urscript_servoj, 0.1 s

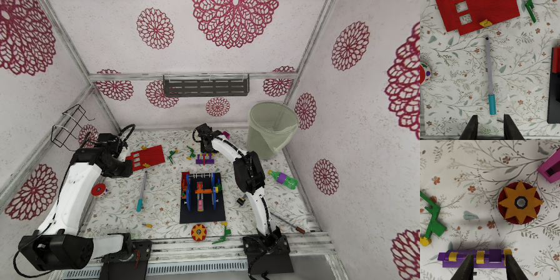R joints 29 132 113 -50 11 29, 490 -72 95, 44 1 -90, -2 -100 -2, 35. L joints 0 76 79 -75 1 -1, 268 301 234, 31 -1 -95, 0 -100 1, 25. Camera -116 -46 884, 65 -3 -76, -4 -100 0
servoj([0.4983, 2.2976, 1.9784, -0.8651, 0.1947, 0.4999]) # right
rq_move(161) # right
servoj([-0.0051, 1.3281, 1.3834, -1.3171, 0.0148, -0.0106]) # left
rq_move(187) # left

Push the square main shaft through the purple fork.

servoj([0.4908, 2.3219, 1.9576, -0.8355, 0.1980, 0.4831]) # right
rq_move(159) # right
